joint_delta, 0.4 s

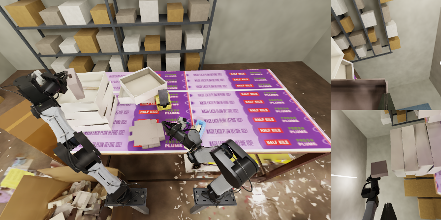R joints 32 89 24 77 -19 104, 311 28 241, 61 77 18, -2 25 -97, 0. L joints 46 108 112 4 57 -83, 452 501 475, 98 -19 7, -10 -21 97, 1. Camera -125 6 860, 65 2 -76, 0 -100 -2

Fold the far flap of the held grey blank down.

R563477455517619475500 L524594608528440524499
